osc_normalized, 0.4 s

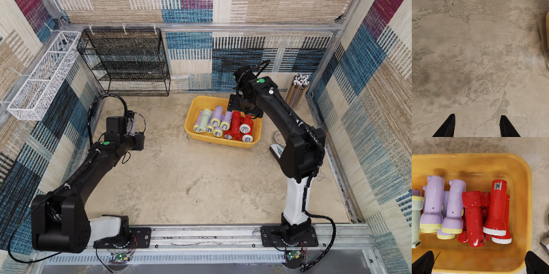R 457 -163 186, 44 -3 -90, -22 -97 -8, 92. L 356 277 140, 70 -6 -71, -9 -100 0, 47. Camera -158 -4 892, 56 0 -83, -1 -100 -1

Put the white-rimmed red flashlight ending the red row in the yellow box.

done
